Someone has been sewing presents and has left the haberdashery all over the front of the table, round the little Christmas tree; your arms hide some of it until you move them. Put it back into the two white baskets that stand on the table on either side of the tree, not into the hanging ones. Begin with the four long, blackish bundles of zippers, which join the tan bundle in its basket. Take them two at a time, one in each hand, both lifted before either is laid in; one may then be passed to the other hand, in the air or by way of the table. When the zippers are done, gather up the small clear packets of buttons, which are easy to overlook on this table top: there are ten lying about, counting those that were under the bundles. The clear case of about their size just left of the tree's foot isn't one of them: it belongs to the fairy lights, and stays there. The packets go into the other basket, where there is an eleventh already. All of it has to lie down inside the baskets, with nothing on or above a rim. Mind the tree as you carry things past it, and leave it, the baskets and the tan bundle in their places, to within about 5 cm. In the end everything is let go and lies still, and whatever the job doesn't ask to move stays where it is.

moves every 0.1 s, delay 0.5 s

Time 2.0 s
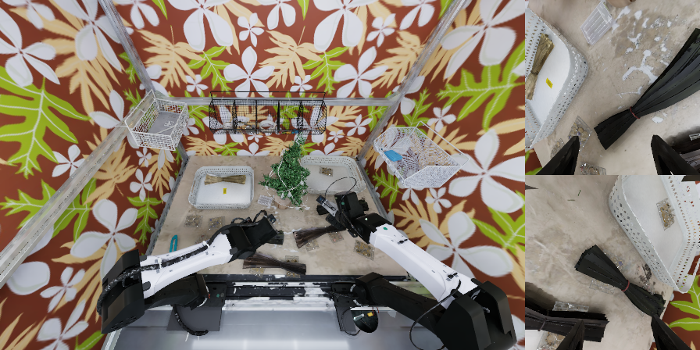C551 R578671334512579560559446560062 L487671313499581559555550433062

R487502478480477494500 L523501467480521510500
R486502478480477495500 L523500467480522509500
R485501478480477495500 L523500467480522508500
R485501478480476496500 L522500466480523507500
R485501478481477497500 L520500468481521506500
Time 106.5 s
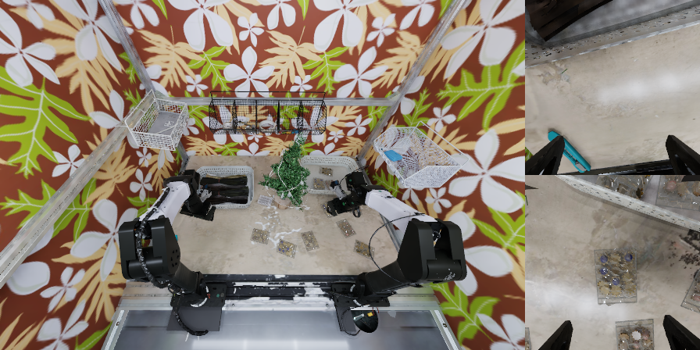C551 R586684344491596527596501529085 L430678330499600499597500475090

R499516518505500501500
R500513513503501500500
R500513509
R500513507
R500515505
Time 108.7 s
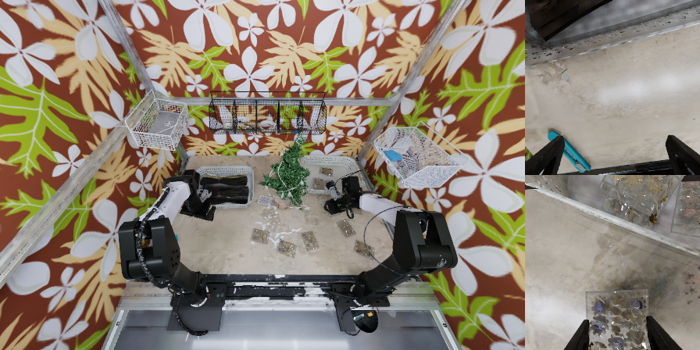C551 R584690353486591538594501534052 L430678330499600499597500475090

R505506497496501500490
R505504499497502500490
R504502501
R503499502
R502497503
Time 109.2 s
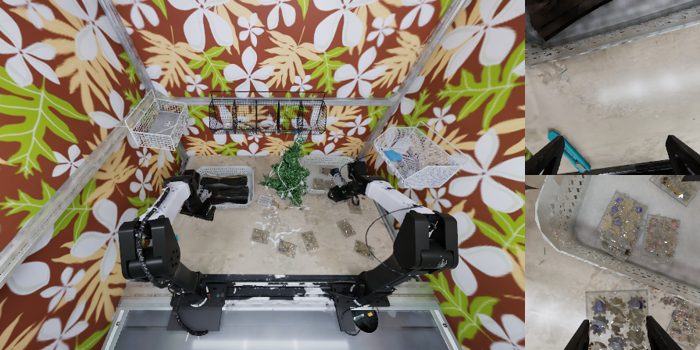C551 R585677359486591539594500534052 L430678330499600499597500475090

R502497503
R501499502
hold
hold
hold
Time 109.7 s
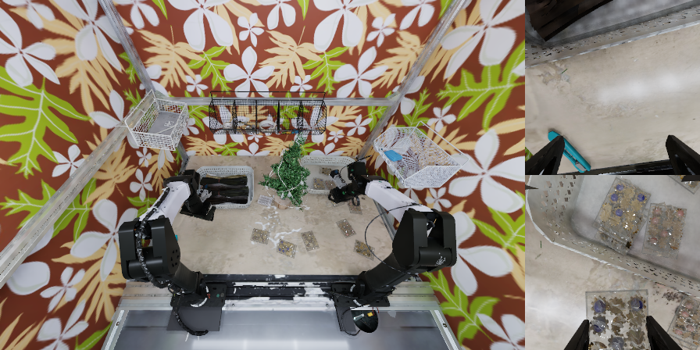C551 R586678358486592536594502533052 L430678330499600499597500475090

R503497512499502500490
R506493524498504500490
R508490534498507500490
R510491534498508500490
R510495531499509500490
R510498530501510501490
R510506530503510501490
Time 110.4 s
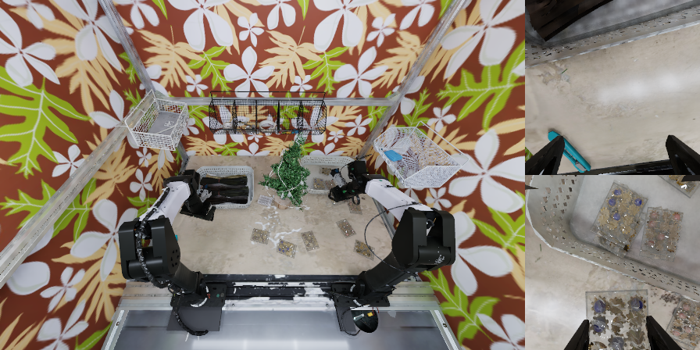C551 R587677360486592536595502533052 L430678330499600499597500475090

R511511532505511501490
R511519532505511500490
R512524533505511499490
R511528529504510499490
R510530526503509499490
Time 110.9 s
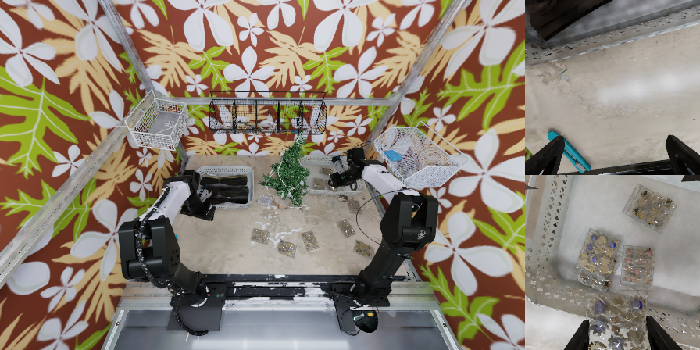C551 R590674376489591539597502524052 L430678330499600499597500475090

R508530519501506499490
R506529515500504499490
R504524510500502499490
R503520508500502499490
R503511507501501499519
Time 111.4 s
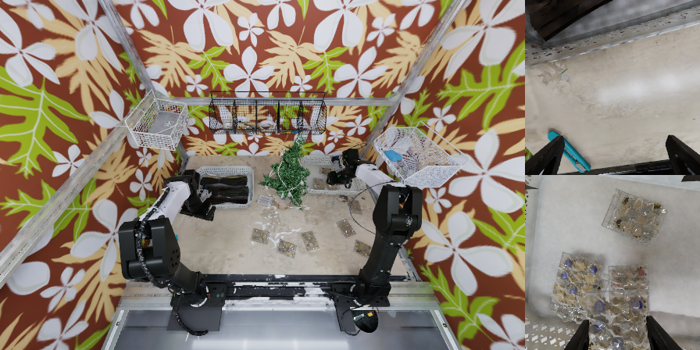C551 R593685386493591540599502512052 L430678330499600499597500475090

R503509504500501499519
R502509501500501499515
R502507500
R502507500
R502507500
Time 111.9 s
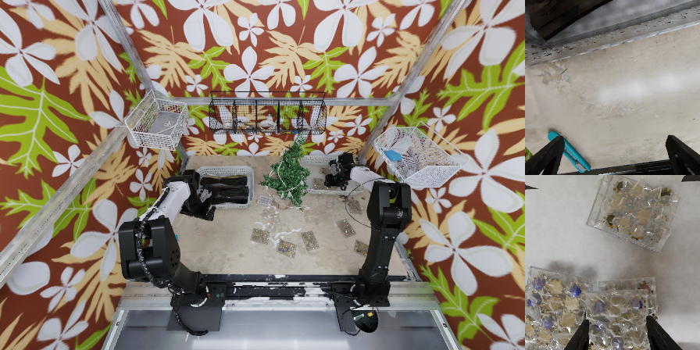C551 R594695389494592539600502508053 L430678330499600499597500475090

R502494499501501499500
R501481498503501499500
R502463490501500499516
R502445483499499498516
R502439471493497498509
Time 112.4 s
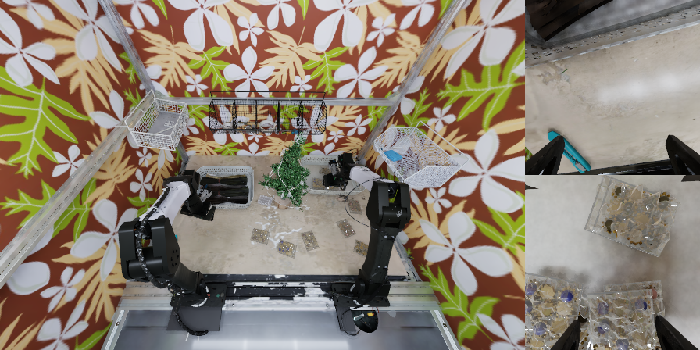C551 R594695390495592540600502508070 L430678330499600499597500475090

R502438464490496497500
R502448457487494497500
R502462448483493497500
R502474444483493498500
R502478443485493498500
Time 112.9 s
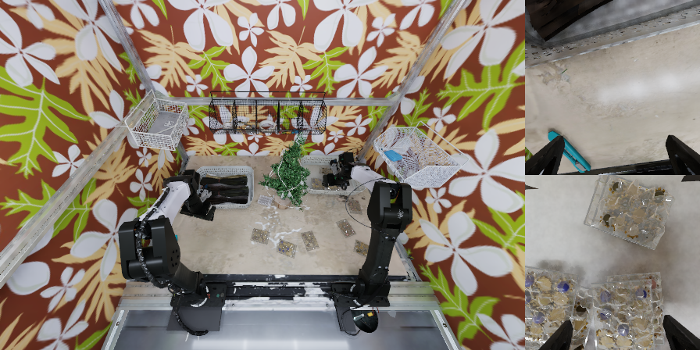C551 R595692388496593537600502507085 L430678330499600499597500475090

R502481444489492498500
R502485443491492498500
R501491445493491498500
R501494449494491498500
R501495452495491498500
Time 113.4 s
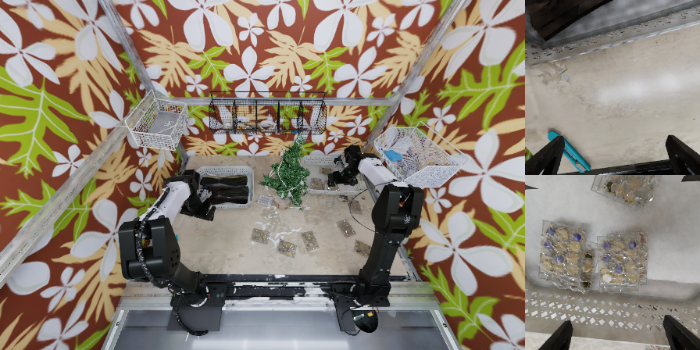C551 R596680375497598522599501512085 L430678330499600499597500475090

R502496455496492498500
R502496455497492499500
R503497456498492499500
R502494470500493499500
R501494474500494499500
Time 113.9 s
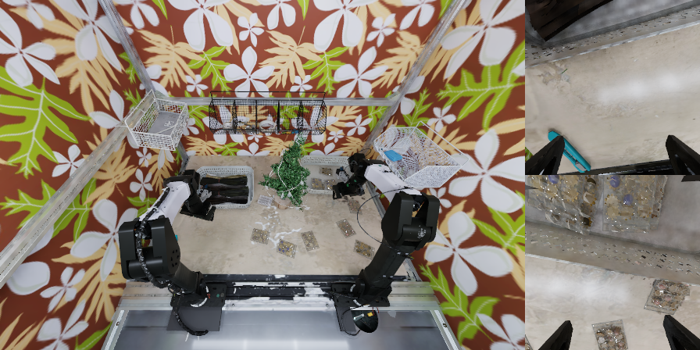C551 R597680356497600509598501518085 L430678330499600499597500475090

R500495476500494499500
R500497472499494499500
R500495478499495500500
R500494482500495500500
R500494483500495500500
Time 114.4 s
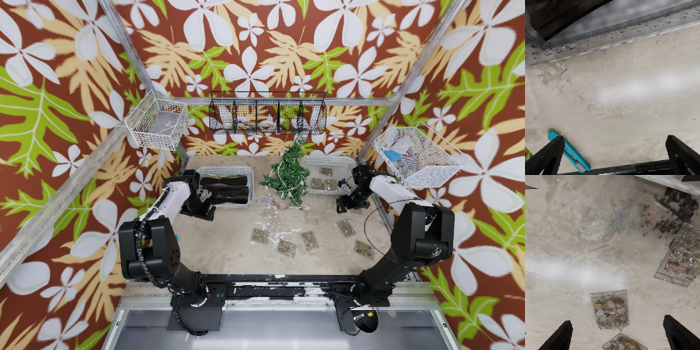C551 R598682340498600502597501524085 L430678330499600499597500475090

R499495481499496500500
R499494482500496500500
R499494484500496500500
R499495483499496500500
R500495484499496500500
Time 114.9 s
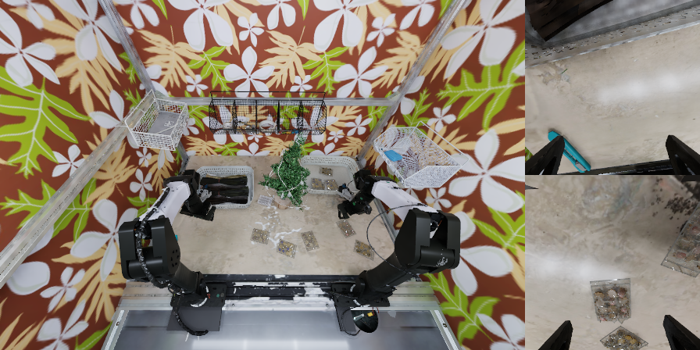C551 R598683334499600500596501528085 L430678330499600499597500475090

R500494485499497500500
R499493487
R499492490
R498493491
R498493491
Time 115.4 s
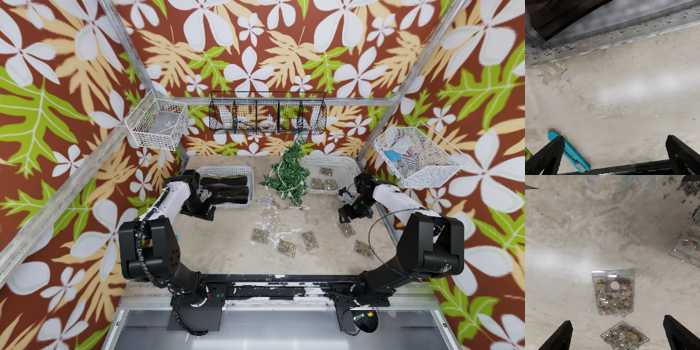C551 R598684330499600499595501530085 L430678330499600499597500475090

R498493491
R498494493
R499497494
R499500495
R499501496
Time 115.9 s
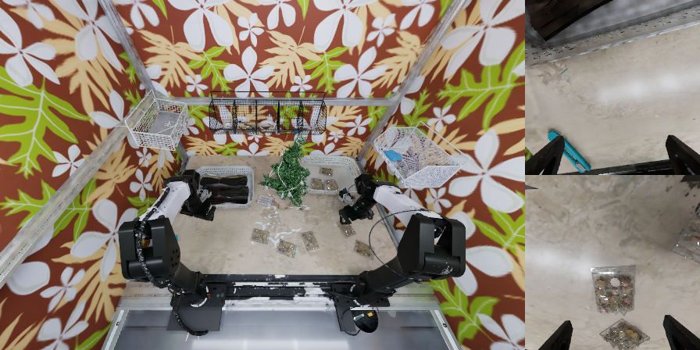C551 R599684329499600499595501530085 L430678330499600499597500475090

hold
hold
hold
hold
R501511498
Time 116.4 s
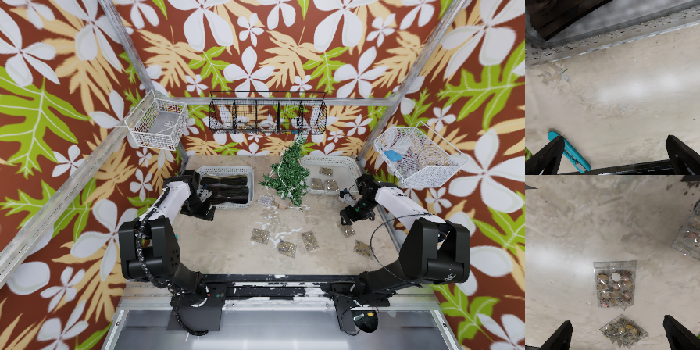C551 R598683327499600500595501532085 L430678330499600499597500475090

R501522495
R502531495
R503532501
R503529507504500499500
R503527511504500499500
R502524510503500500500
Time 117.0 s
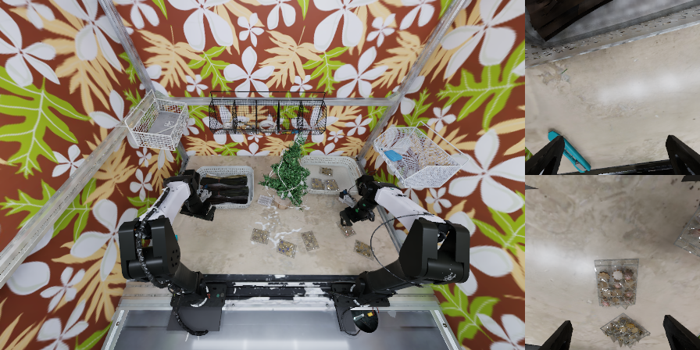C551 R598684326499600498595502532085 L430678330499600499597500475090

R502520510
R502518508
R502517507
R501514505501500500460
R501510505501500500460
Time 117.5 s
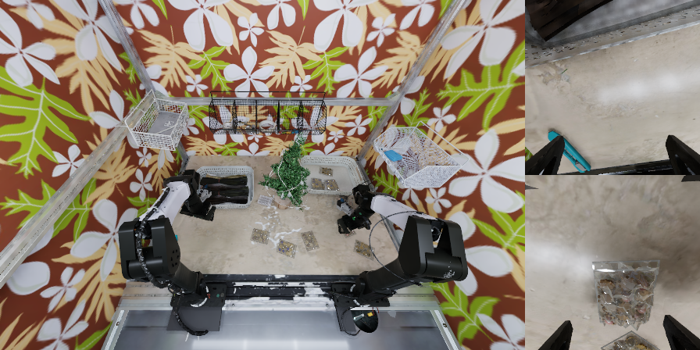C551 R598695322499600496595502532085 L430678330499600499597500475090

R500508503500500501468
R499508501499500501483
R499508500499500501484
R499508501499500501484
R499496501
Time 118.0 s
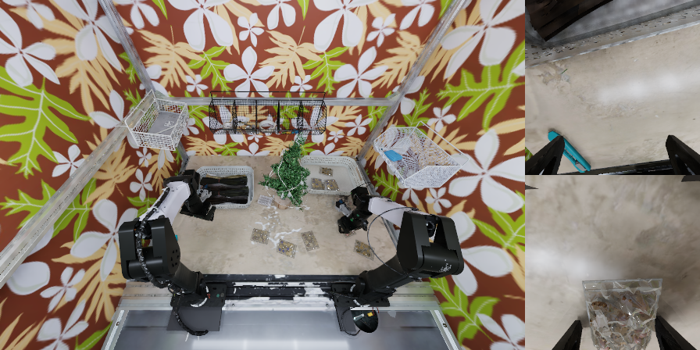C551 R599699324500600499595500533060 L430678330499600499597500475090

R499485501
R498471510
R498457521
R498453532
R496459532
R495477516496500501490
R493490502495500501490
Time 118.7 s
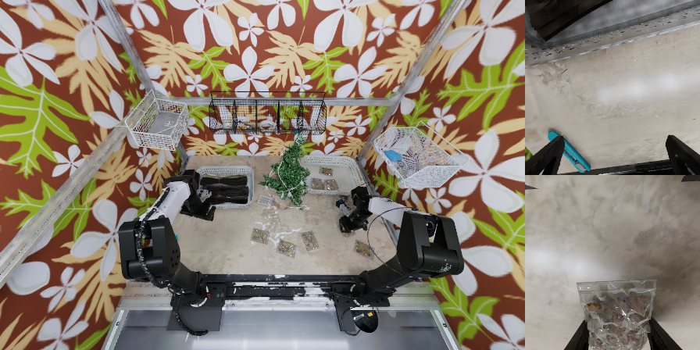C551 R599698324500600498595500533052 L430678330499600499597500475090

R494496494496501501490
R495496496
R495496499
R496496501
R496496501
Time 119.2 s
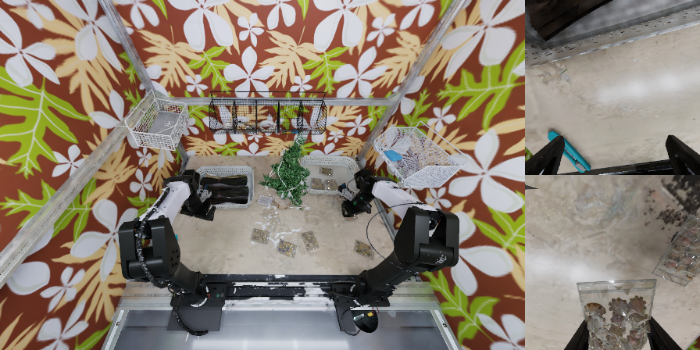C551 R600685337501600502594499533052 L430678330499600499597500475090

R498496503
R499497503
R499498503
R500499502
R500499502
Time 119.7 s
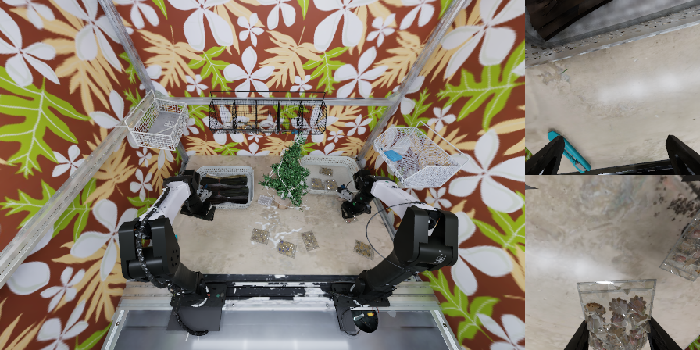C551 R599685335500600499595500533052 L430678330499600499597500475090

hold
hold
hold
hold
R502496512500497500490
R505493524500494500490
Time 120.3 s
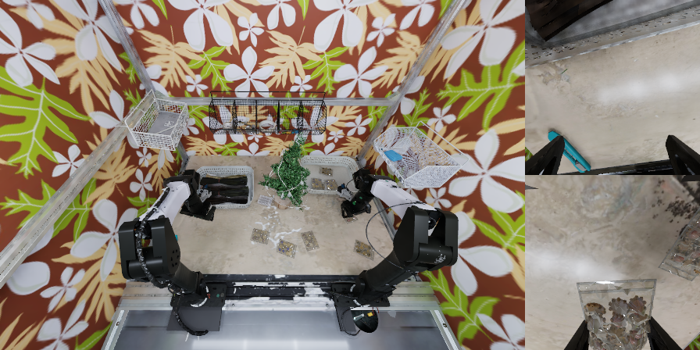C551 R599684335500600499595500532052 L430678330499600499597500475090

R508490535500491500490
R509492535499489500490
R510492532497489500490
R509493530496488500490
R510494529496488500490
R511495528495488500490
R512497527495488500490
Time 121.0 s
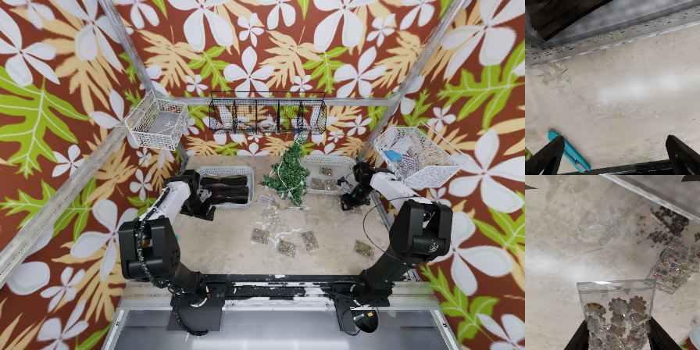C551 R600680345500600502593499536052 L430678330499600499597500475090

R513498528496488500490
R514501527498488500490
R514503527500488499490
R514507528504488498490
R514510530507488497490
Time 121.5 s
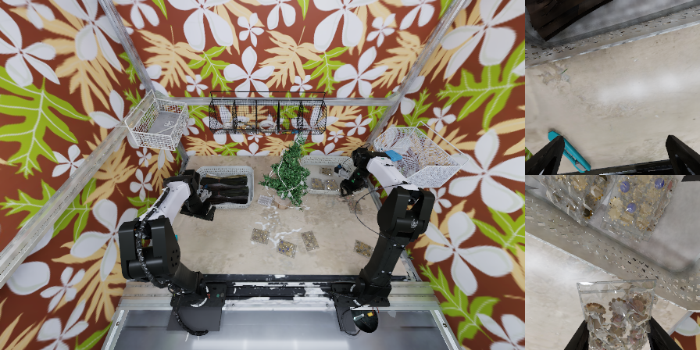C551 R603676363500600504587498549052 L430678330499600499597500475090

R515515532510488496490
R516518538513489496490
R517523542514489495490
R517528543513490495490
R516536540511491495490
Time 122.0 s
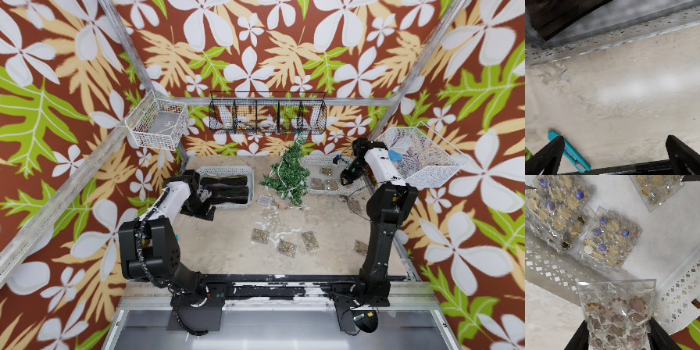C551 R606675377501600509580494560052 L430678330499600499597500475090

R516540537509491495490
R514541528506494497490
R512542518502496498490
R510538510
R508533506499499499490
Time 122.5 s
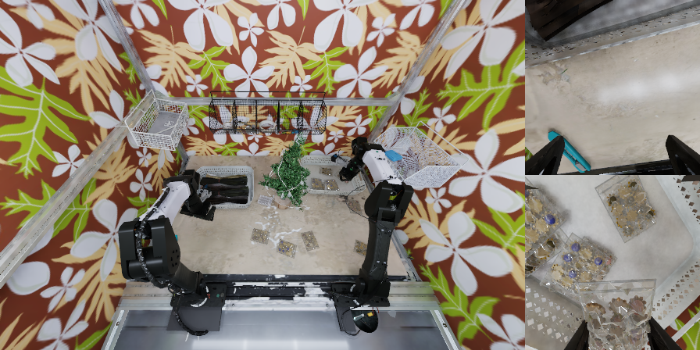C551 R609680390503597523571482568052 L430678330499600499597500475090

R507523504500499499519
R507520501499500500519
R507516500499500500515
R506515498
R506515498
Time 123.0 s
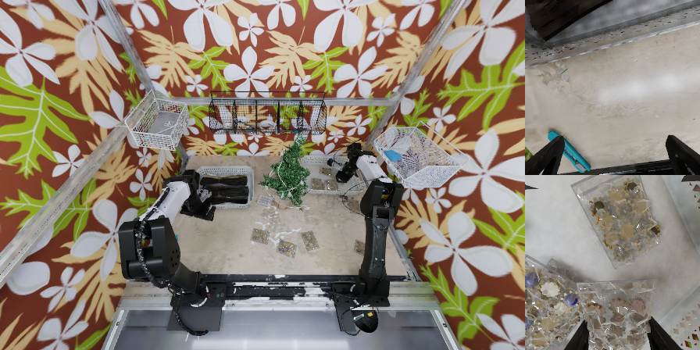C551 R611693397504596527566477572052 L430678330499600499597500475090

R506515498
R506500498500500499500
R505485498502500499500
R498467489501499498516
R489448482500497499516
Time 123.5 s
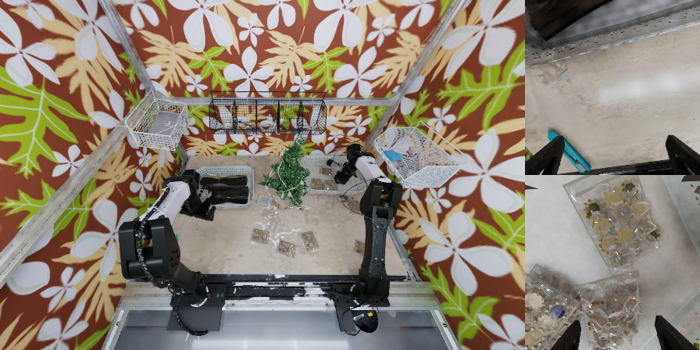C551 R612694399504596528565476572069 L430678330499600499597500475090

R481439473497495499509
R477434469496494499500
R471440465494492499500
R468448463492492499500
R468457459489492500500
